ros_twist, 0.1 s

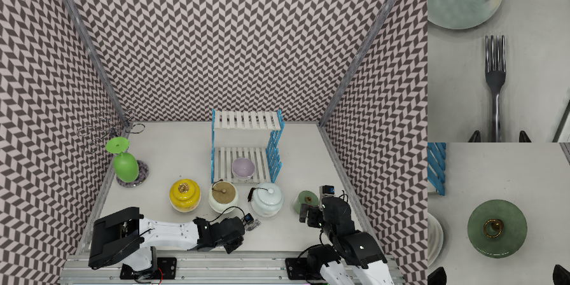R 173 -314 136, 71 -14 -69, -15 -99 5, 94. L 109 -30 41, 29 -54 -79, -87 -49 2, 35. Camera -130 65 882, 64 0 -77, 0 -100 0

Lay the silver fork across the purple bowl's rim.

right_twist: {linear: {x: 0.000, y: 0.000, z: 0.000}, angular: {x: 0.00, y: 0.00, z: 0.00}}
right_gripper: {position: 0.094}
left_twist: {linear: {x: 0.000, y: -0.009, z: -0.053}, angular: {x: 0.07, y: 0.02, z: 0.00}}
left_gripper: {position: 0.034}
